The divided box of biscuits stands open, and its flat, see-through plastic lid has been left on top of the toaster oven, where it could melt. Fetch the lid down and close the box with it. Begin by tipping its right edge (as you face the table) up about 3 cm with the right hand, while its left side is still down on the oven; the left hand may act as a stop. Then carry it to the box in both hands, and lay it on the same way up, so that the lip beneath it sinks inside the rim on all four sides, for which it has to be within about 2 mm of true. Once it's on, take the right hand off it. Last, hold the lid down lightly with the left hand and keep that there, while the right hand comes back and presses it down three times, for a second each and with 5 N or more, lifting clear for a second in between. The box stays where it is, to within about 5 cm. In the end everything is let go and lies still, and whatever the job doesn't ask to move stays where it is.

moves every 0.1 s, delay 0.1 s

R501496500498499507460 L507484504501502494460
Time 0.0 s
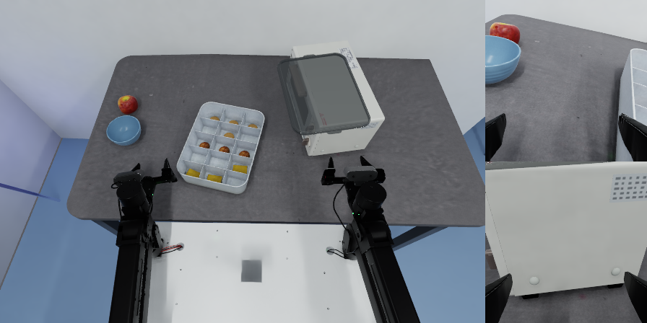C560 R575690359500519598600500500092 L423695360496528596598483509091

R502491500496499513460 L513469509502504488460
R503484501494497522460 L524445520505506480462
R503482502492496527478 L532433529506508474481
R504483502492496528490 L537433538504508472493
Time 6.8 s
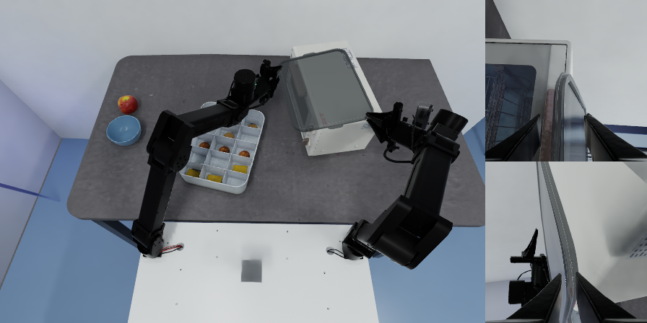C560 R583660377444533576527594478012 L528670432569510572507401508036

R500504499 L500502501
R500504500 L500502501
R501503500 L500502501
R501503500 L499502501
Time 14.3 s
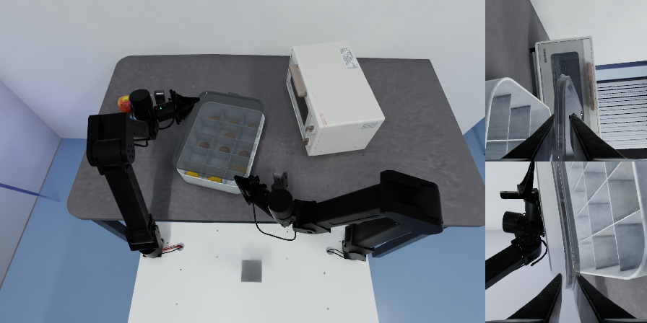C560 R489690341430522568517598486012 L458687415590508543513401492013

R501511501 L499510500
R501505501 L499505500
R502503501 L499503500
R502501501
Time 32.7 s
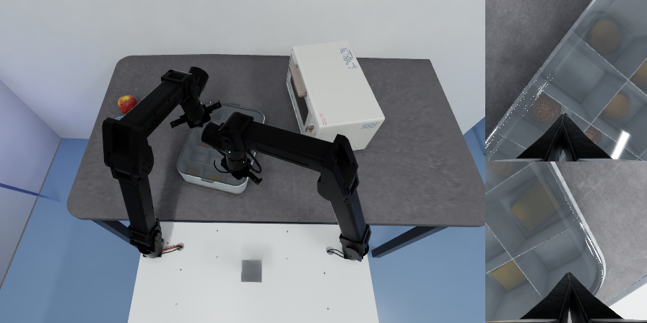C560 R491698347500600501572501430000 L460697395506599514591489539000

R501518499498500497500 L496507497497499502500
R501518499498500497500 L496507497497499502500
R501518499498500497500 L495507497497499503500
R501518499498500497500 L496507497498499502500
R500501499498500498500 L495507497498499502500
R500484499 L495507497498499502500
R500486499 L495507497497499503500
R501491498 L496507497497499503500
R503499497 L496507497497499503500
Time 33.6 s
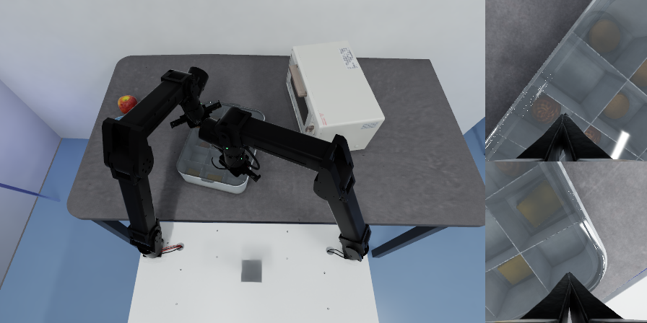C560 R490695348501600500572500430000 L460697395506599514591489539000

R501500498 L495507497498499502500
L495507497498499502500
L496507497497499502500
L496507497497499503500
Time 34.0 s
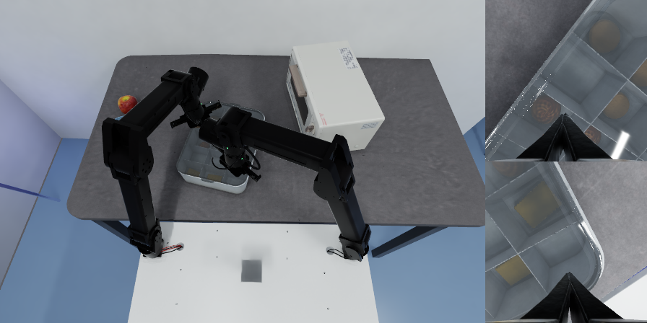C560 R490695348502600500572499430000 L460697395506599514591489539000

L495507497497499503500
R500506499 L495507497498499502500
R500513499 L495507497498499502500
R500522499 L495507497497499502500
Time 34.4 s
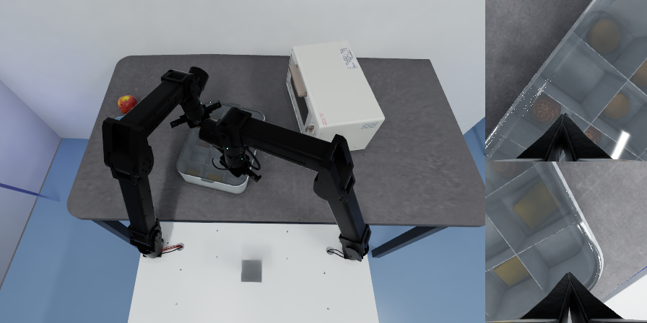C560 R491697347503600500572498430000 L460697395506599514591489539000

R500525499499500500500 L495507497497499503500
R500519499 L496507497497499503500
R500518499 L495507497497499503500
R500518499 L495507497498499502500
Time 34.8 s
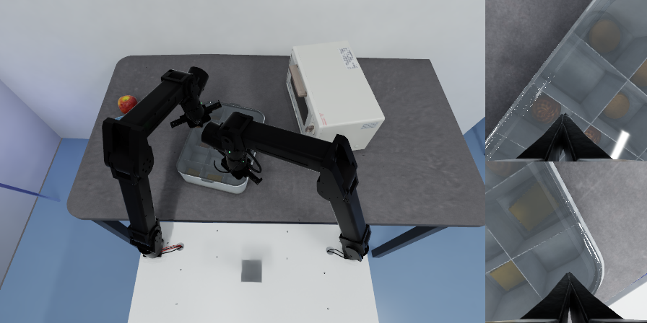C560 R491698347500600501572500430000 L460697395506599514591489539000

R500518499 L495507497498499502500
R500518499 L496507497498499502500
R500518499 L496507497497499503500
R500518499 L495507497497499503500
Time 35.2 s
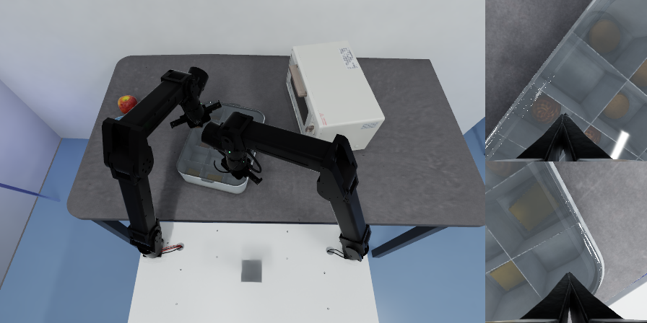C560 R491698347500600501572500430000 L460697395506599514591489539000

R500518499498500498500 L495507497497499503500
R500518499 L496507497497499502500
R500518499498500498500 L495507497497499502500
R500518499498500497500 L496507497498499502500
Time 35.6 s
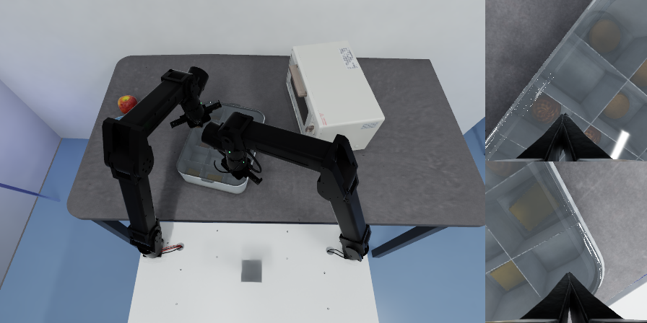C560 R491698347500600501572501430000 L460697395506599514591489539000

R500518499498500497500 L496507497498499502500
R500517499498500497500 L495507497498499503500
R500518499498500498500 L495507497497499503500
R500518499 L495507497497499503500
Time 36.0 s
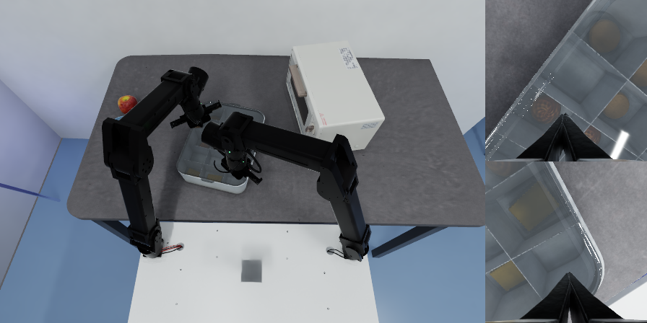C560 R491698347500600501572500430000 L460697395506599514591489539000

R500498499 L495507497497499503500
R500478499499500499500 L495507497498499503500
R509457496503500505540 L498492498499499502500
R517442493507500512540 L500477500501499501500
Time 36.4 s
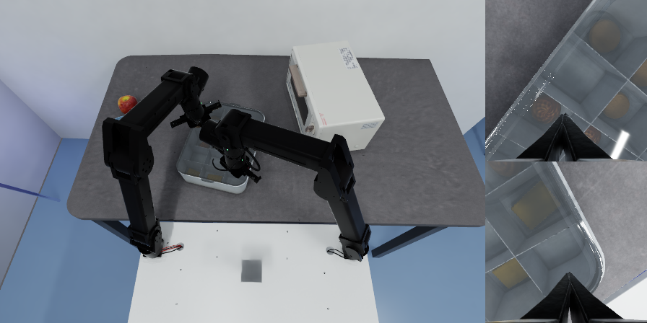C560 R491692347499600501571501430010 L460697395506599513591489539000

R533445487509500516540 L491456500508500499540
R544455484510500518540 L482443499514500496540
R546469484510499517540 L463443498518499495540
R542477486510499517535 L451453497519500494540
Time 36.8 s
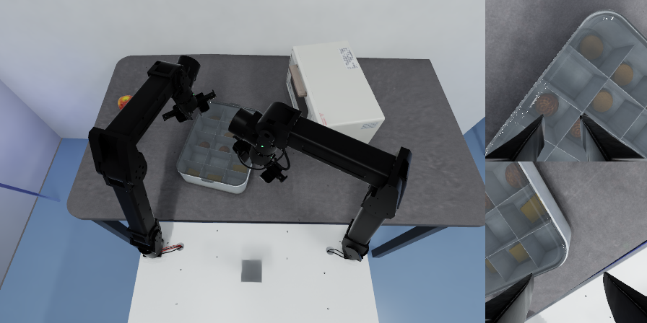C560 R505675342482598512569521430066 L455682395509596525590482538036

R528488490507498512518 L448469497518501494540
R516493494505498508507 L452476499517502495535
R504497498503498505500 L468486500513503496518
R500498500502499503500 L481490501509503497507
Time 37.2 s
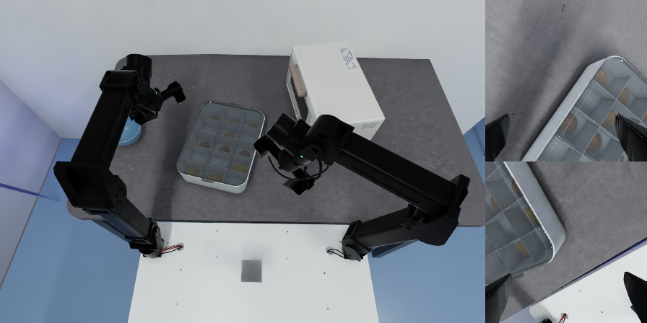C560 R516671338471594519566534433092 L436671394514588544588468535088

R497498501 L494494501505502498500
R498498501 L498495501503501499500
R498498501 L501496501
R498498500 L501496501
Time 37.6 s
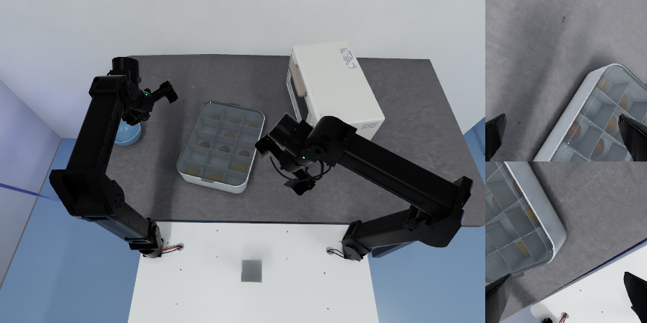C560 R516671338470593519565535433092 L432670394517586548588465533091

R498498500 L501496501
R498498500 L501496500
R498498500 L501496500
R498498500 L501497500
R499498501 L501498501
L501498501
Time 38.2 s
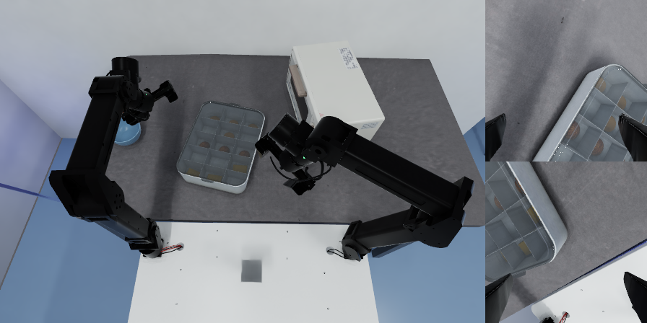C560 R516671338469593520565536433092 L432669394517586549588464532091

L500497501
L501498500
L501498500
L500498500
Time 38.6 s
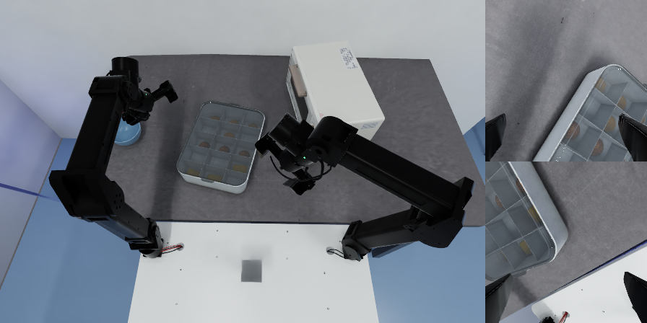C560 R516670338468593520565537434092 L432670394517586549588464532091

L500497500
L500497500
L501497500
L501497500
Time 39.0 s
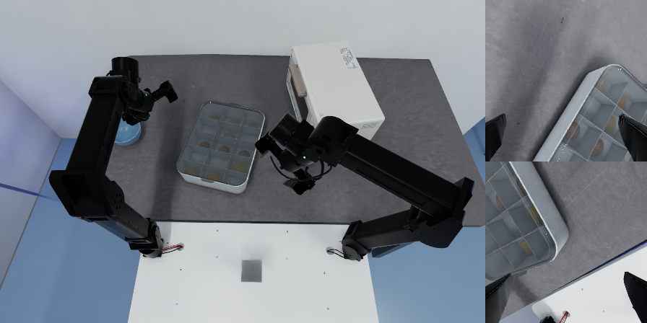C560 R516670338468593520565537434092 L432670394517586549588464532091

L501498500
L500497500
L501497500
L501497500
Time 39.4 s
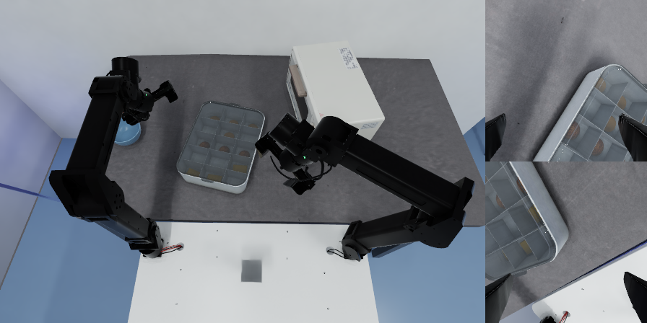C560 R516670338468593520565537434092 L432670394517586549588464532091

L501497500
L501497500
L501497500
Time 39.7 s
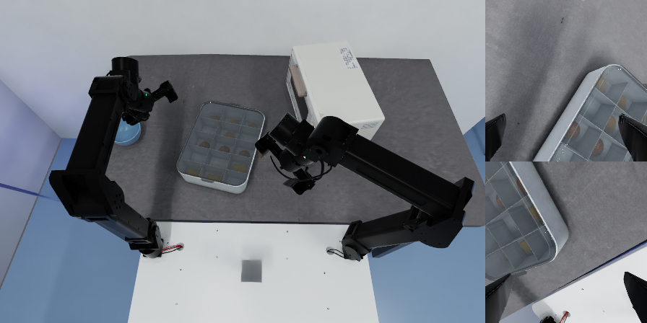C560 R516670338468593520565537434092 L432670394517586549588464532091

L500498500
done
